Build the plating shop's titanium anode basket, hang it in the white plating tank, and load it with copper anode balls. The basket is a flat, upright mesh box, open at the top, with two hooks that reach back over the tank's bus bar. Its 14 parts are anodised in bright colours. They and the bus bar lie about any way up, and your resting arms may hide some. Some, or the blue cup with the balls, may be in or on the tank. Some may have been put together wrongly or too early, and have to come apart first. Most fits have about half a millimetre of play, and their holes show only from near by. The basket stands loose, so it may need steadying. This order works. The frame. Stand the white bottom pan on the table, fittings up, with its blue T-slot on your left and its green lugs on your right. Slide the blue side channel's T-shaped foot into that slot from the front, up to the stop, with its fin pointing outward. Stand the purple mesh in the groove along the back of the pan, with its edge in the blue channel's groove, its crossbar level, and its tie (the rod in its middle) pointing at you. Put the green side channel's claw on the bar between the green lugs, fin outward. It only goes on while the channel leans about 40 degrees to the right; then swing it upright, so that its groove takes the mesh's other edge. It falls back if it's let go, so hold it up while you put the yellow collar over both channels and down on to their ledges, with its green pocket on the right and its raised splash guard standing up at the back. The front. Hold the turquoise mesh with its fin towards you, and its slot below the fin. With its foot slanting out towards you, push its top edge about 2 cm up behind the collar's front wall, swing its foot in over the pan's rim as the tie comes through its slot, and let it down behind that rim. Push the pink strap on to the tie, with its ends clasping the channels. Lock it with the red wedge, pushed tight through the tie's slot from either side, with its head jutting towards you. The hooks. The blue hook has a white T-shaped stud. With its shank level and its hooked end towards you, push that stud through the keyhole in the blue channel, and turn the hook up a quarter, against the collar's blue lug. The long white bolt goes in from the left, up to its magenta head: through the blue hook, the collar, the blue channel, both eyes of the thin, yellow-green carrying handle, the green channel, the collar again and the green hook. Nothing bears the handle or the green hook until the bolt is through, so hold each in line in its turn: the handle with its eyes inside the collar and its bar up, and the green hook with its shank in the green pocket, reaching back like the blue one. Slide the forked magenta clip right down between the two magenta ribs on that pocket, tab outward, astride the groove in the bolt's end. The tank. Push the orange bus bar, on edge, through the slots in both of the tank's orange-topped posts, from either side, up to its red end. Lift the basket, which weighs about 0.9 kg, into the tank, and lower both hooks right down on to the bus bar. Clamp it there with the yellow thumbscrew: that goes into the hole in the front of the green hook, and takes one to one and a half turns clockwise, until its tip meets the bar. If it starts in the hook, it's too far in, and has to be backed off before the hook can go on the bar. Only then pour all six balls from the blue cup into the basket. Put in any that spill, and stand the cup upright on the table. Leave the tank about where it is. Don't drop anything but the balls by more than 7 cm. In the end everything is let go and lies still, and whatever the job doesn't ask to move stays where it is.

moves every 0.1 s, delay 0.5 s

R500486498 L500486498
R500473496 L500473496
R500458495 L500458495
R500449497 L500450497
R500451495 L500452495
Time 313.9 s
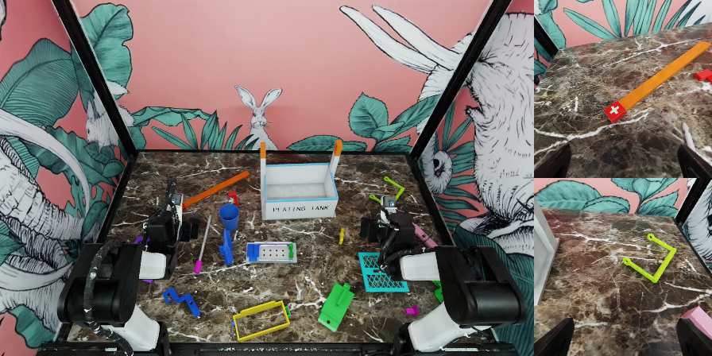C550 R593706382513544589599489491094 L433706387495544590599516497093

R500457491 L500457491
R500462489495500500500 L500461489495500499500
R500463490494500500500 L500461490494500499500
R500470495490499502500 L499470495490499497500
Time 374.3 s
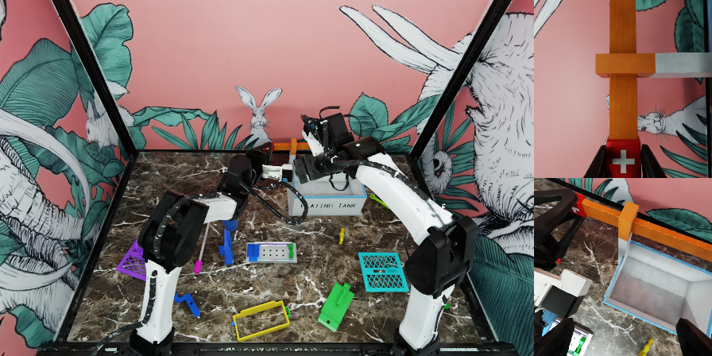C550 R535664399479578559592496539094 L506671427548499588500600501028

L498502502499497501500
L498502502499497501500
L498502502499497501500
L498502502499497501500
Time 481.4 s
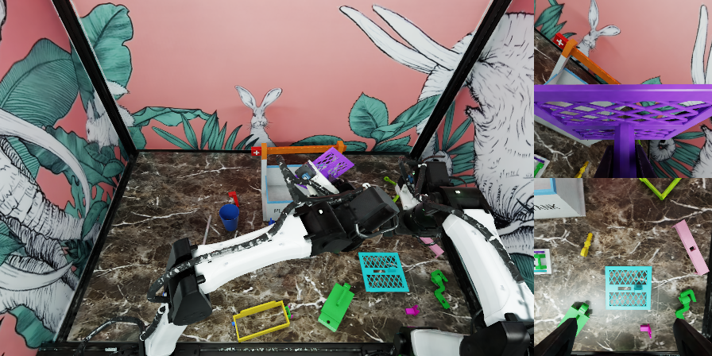C550 R588674354500594534600500499088 L536641367499530595573435521017

L505527505498507509490
L504525504498507508490
L503525504498507508490
L501526504498507508490
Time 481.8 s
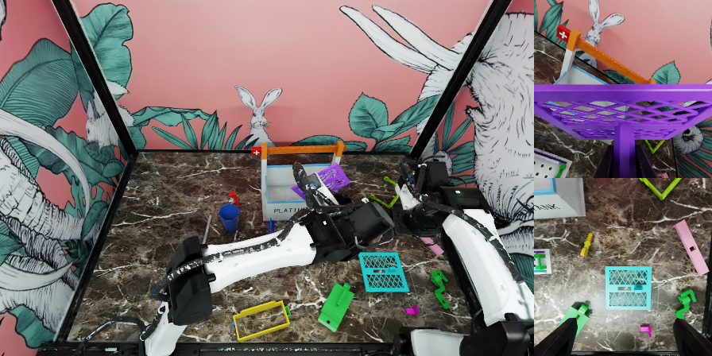C550 R588674354500594534600500499088 L537654367498533594584449519017

L501526503498507508490
L499526502498507508490
L499525501498508508490
L498525501497508508490
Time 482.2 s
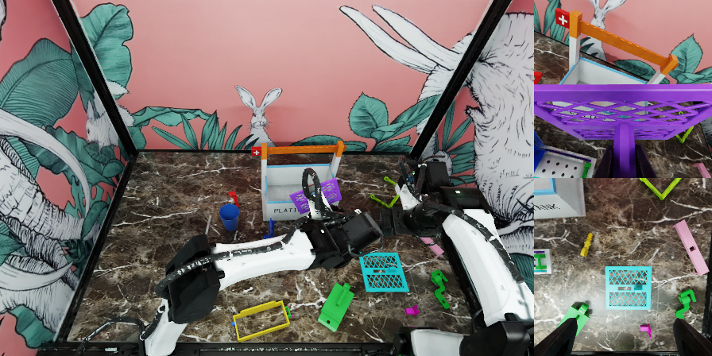C550 R588674354500594534600500499088 L535668368497538593592465517017

L497525501497508507490
L496523501498507506490
L498519501499506505490
L501513501500506502490
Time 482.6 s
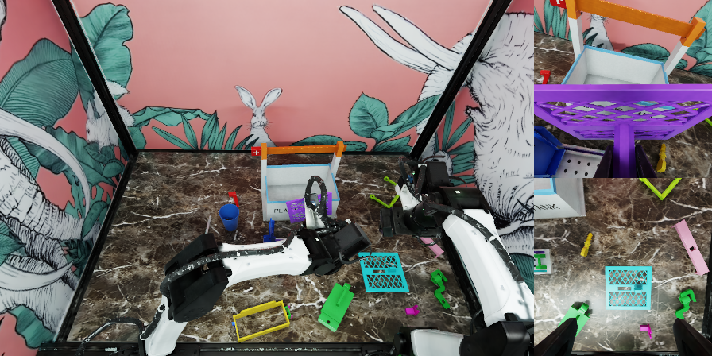C550 R588674354500594534600500499088 L532682368496543590598482513017

L504509502501505499490
L506504503501503497490
L507501504502502496490
L509500504502502495490
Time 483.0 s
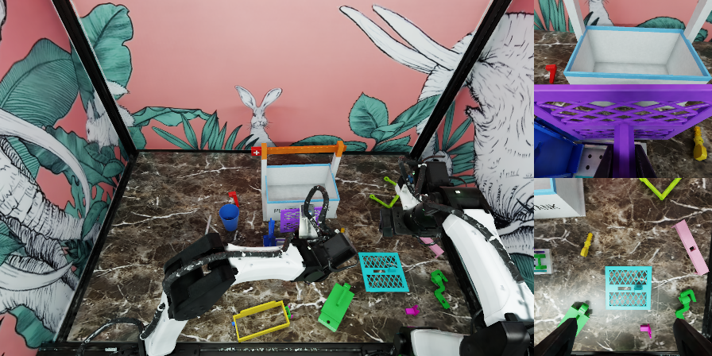C550 R588674354500594534600500499088 L526695367495548588600498507017

L507503503502502495490
L507505503502501496490
L508501504502501495490
L509501504502501495490
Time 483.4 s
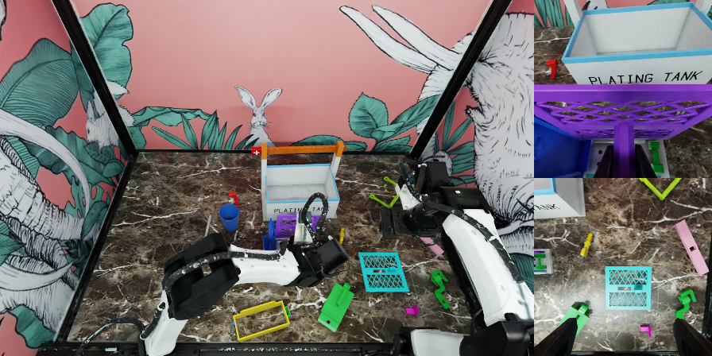C550 R588674354500594534600500499088 L524701366495550587600505503017

L507505504502500496490
L507505504502500496490
L508507504502500496490
L507509504501500497490
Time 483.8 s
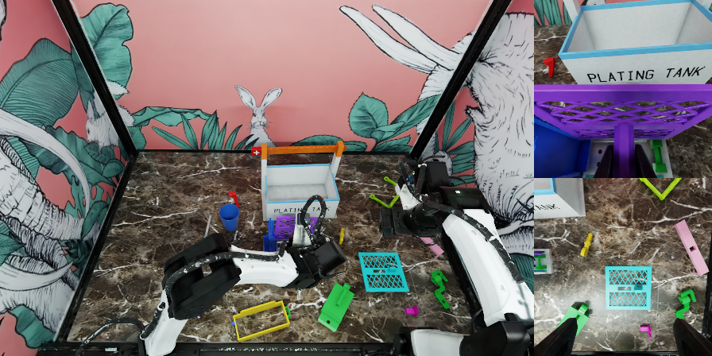C550 R588674354500594534600500499088 L523703366496550587600505502017

L507508503501500497490
L507505503501500497490
L507503503502501496490
L507502503502501496490
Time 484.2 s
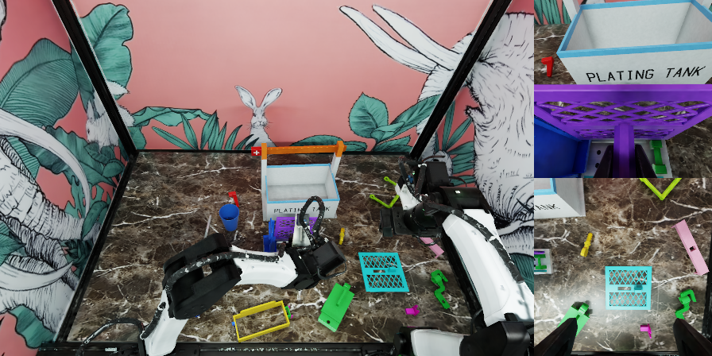C550 R588674354500594534600500499088 L523704366496550587600504502017

L507501503502500496490
L508500504501500497490
L507500503
L506498503
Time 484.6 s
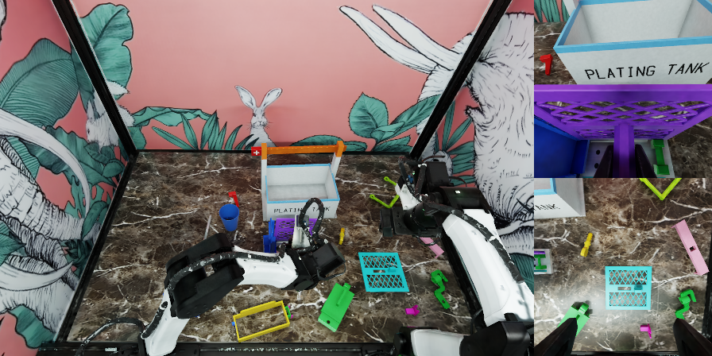C550 R588674354500594534600500499088 L523706366496550587600504502017

L505497502
L504497502
L504497501
L503497501
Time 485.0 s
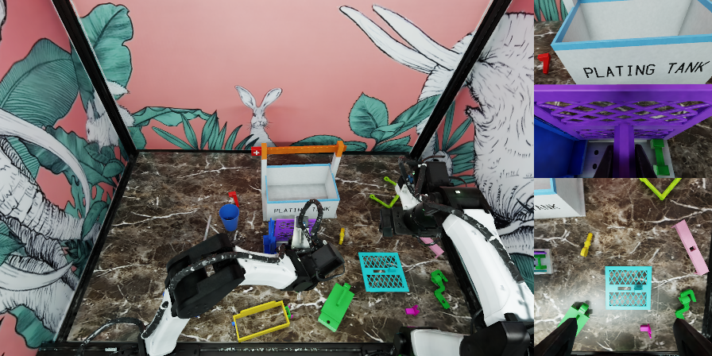C550 R588674354500594534600500499088 L524707366497549587600503502017

hold
hold
hold
hold
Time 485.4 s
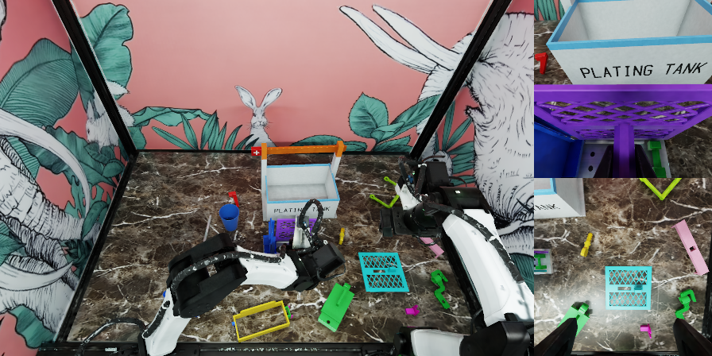C550 R588674354500594534600500499088 L525707367497549587600502502017

L498503500
L497505500
L496507500
L495510499500500500490
L494512498
L492514498
L493512498
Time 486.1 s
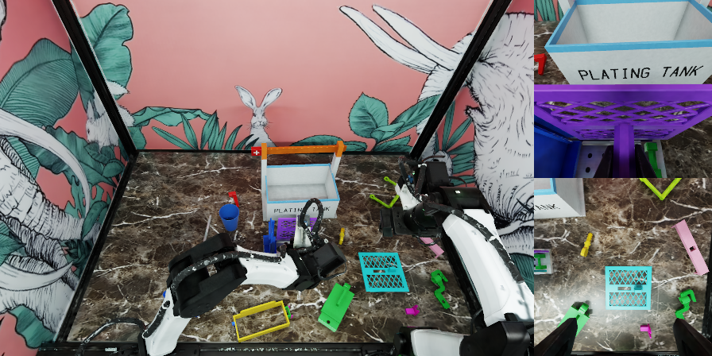C550 R588674354500594534600500499088 L525706367498549587600501502017

L494509498
L493510498
L493509498
L493510498
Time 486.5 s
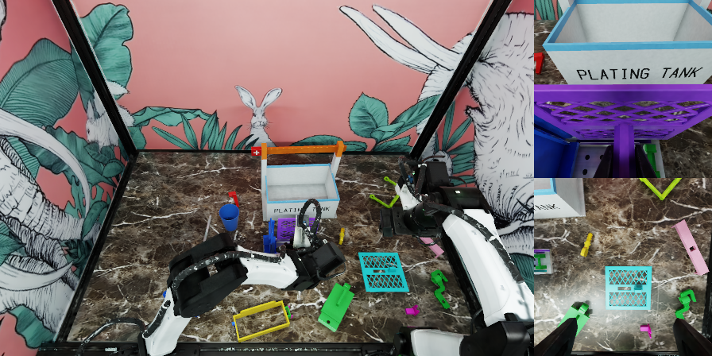C550 R588674354500594534600500499088 L525707368499548588600499502017

L493509498
L494509498
L494508498
L496505499
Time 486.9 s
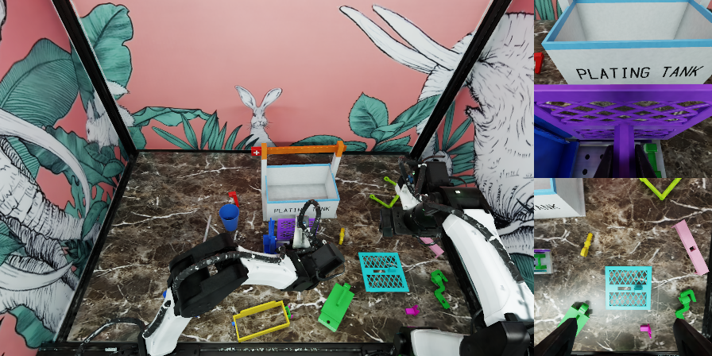C550 R588674354500594534600500499088 L525707368499548588600499502017

L499501498
L499501498
L499501498
L499501499
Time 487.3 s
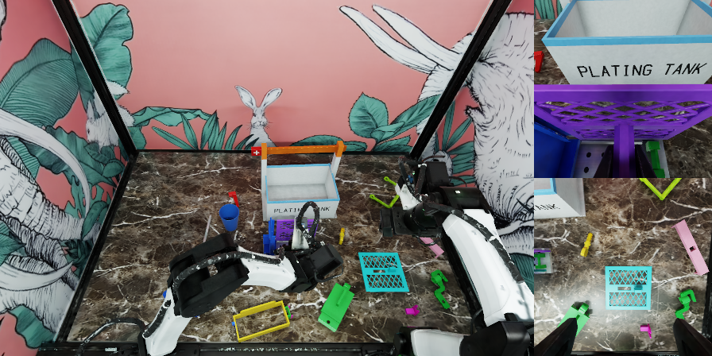C550 R588674354500594534600500499088 L524709368499548588600499502017

L499501499
L499501499
L499501499
L499501499
L499501499
L499501499
L499501499
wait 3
L497501499
L494500499
L491501499
L489501499
L488501499
L488501500
L489501500
L489501500
L491501501
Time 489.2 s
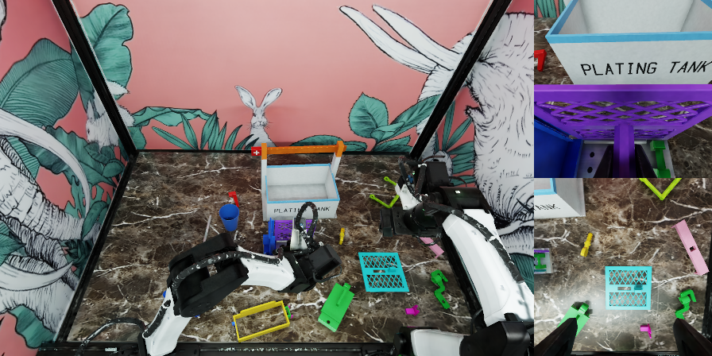C550 R588674354500594534600500499088 L523709367498548588600500502017

L493501501
L495501502
L495501502
L495501502
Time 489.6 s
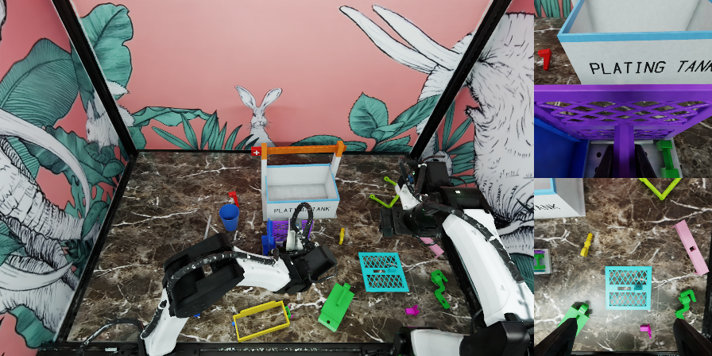C550 R588674354500594534600500499088 L520709367498548588600500502017

L495501502
L496501502
L496501502
L496501502
L496501502
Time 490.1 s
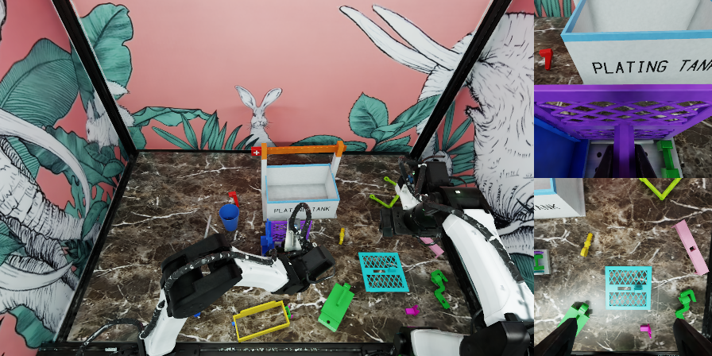C550 R588674354500594534600500499088 L519709367498548588600500502017

L497501502
L498501502
L498501502
L496501502
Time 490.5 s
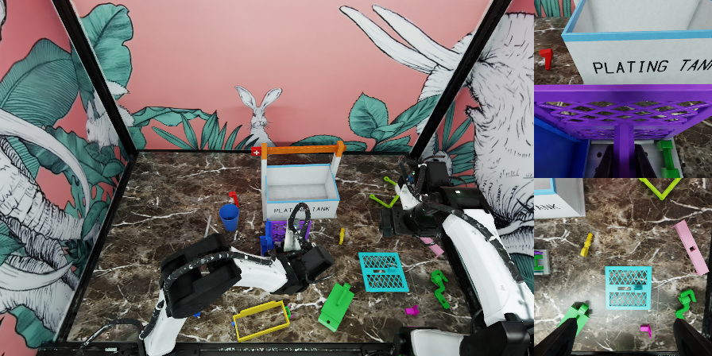C550 R588674354500594534600500499088 L519709367499548588600500502017

L493501502
L491501502
L490501502
L494501501
L496501501
L497501501
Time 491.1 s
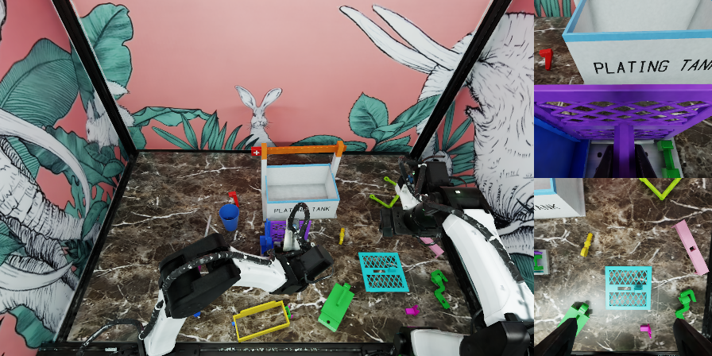C550 R588674354500594534600500499088 L519709367499548587600500501017

L497501501
L497501501
L498501501
L498501501
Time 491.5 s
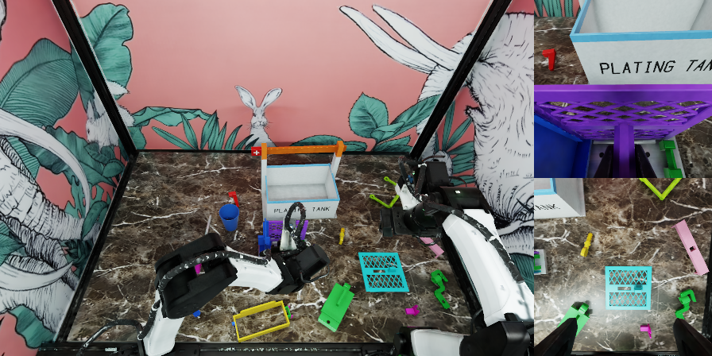C550 R588674354500594534600500499088 L517709367499549587600500501017

L498501501
L499500500500500500522
L499500500500500500522
L500498500501500500516
L509490502503500496500
L510489502504500496500
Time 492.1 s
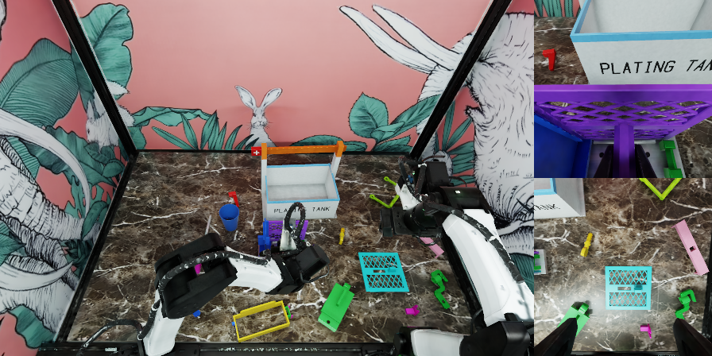C550 R588674354500594534600500499088 L517709367499548587600500501017

L510488502504500496500
L510488503504500496500
L510488503504500496500
L509489503504500496500
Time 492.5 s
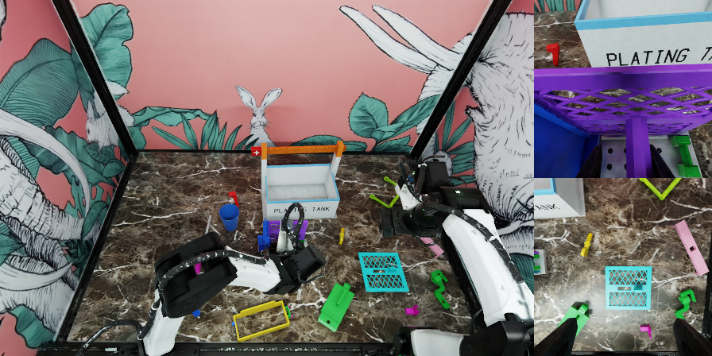C550 R588674354500594534600500499088 L514712366497551586600503501037

L508489504504499496500
L508489503504499496500
L506491503503499497500
L503495501
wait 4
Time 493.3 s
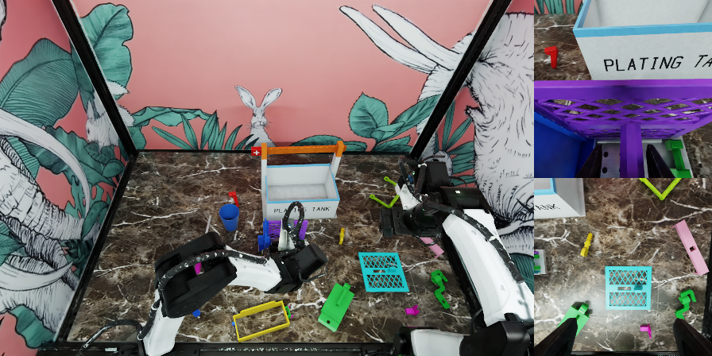C550 R588674354500594534600500499088 L515710367498550587600501502037

R494508495493503502495 L500499496
R487515490487507504495 L500497493
R482522485482510506490 L500495490
R480523482479511507490 L499494489
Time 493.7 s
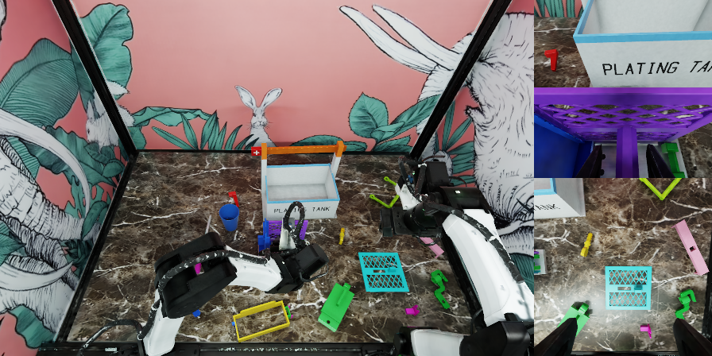C550 R588674354500594534600500499088 L516709367498548587600500502037

R480522479479513508490 L497492490
R479521478478514508490 L496489492
R478521477478514508490 L496487493
R477521476477514508490 L496487494
R477521475476514508490 L497487494
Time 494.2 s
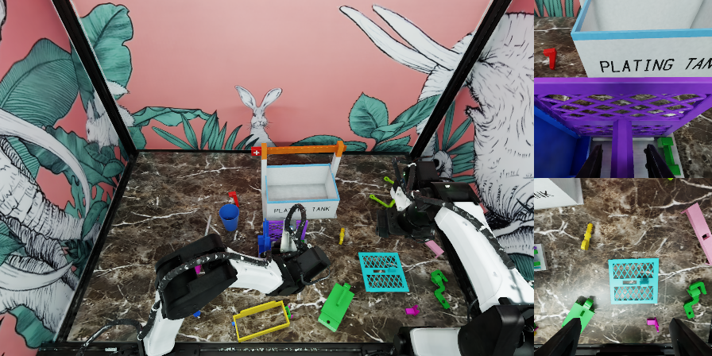C550 R585679352499597523600502494078 L517709365499548588600500501037

R477522474476514508490 L497486495
R477522473475513508490 L496485496499499501500
R477523471474513508490 L496485497
R476524469473513508491 L495483498
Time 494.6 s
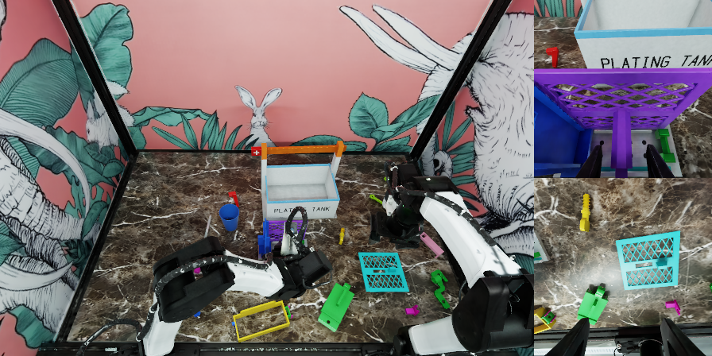C550 R580686349494600504598507481063 L517708363499548587600500501037

R476524467472513508495 L494483498
R476522467472513508500 L493479500498500502500
R476521467472513508500 L493475502498500502500
R476519468472513507500 L492470504497499503500
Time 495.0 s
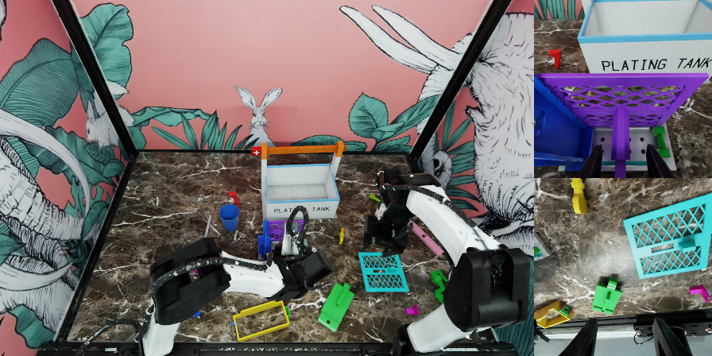C550 R574692346486598487594509467048 L517705362499549587600500502037

R475519468472513507500 L490469505496499503500
R481511474479510506500 L487469505495500504500
R487504479485506504500 L483471505495500505500
R493498484491504502500 L480471504494500505500
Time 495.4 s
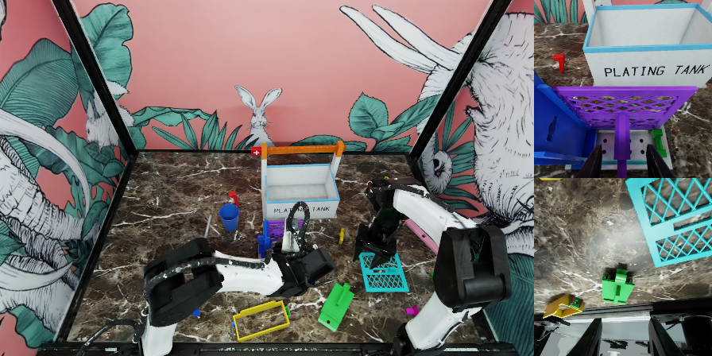C550 R568700341476592468589508455042 L517701361498549587600500502037

R495497485492502501500 L480472503493501505500
R496498485492502501500 L474474507491501507500
R497498484492501500500 L469476510489501508500
R498498485493501500500 L462483514486501509500
